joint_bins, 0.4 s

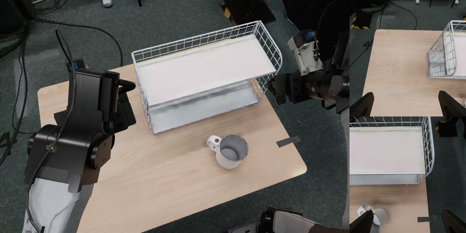R joints -30 76 83 -61 -18 -23, 313 -352 281, 65 -1 -76, -2 -100 0, 92. L joints -29 87 102 -68 -22 -24, 352 106 325, 67 5 -74, 5 -100 -1, 91. Camera 59 30 812, 42 -14 -90, -32 -95 0

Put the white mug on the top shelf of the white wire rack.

148 47 43 143 138 146 254 202 105 129 89 175 183 254
